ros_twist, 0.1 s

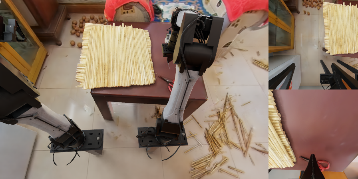R 380 -262 56, -1 1 -100, -2 -100 -1, 1. L 274 350 297, 46 -1 -89, -1 -100 1, 95. Camera -113 -33 620, 49 -5 -87, -5 -100 3

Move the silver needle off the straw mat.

right_twist: {linear: {x: -0.033, y: -0.292, z: 0.006}, angular: {x: 0.00, y: -0.03, z: -0.06}}
right_gripper: {position: 0.000}
left_twist: {linear: {x: 0.000, y: 0.000, z: 0.000}, angular: {x: 0.00, y: 0.00, z: 0.00}}
left_gripper: {position: 0.095}
